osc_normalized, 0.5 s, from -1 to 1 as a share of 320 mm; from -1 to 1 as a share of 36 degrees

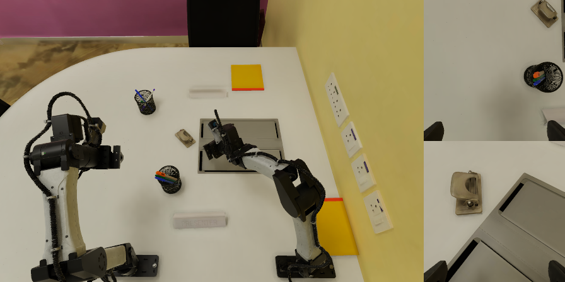R 474 14 94, 61 47 -63, 59 -81 -2, 94. L 276 351 314, 47 -2 -88, 0 -100 2, 94. Camera -91 5 975, 54 1 -84, 1 -100 -1

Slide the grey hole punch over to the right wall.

[0.075, 0.130, -0.074, 0.016, -0.031, 0.047, -1.00, 0.000, 0.000, 0.000, 0.000, 0.000, 0.000, -1.00]
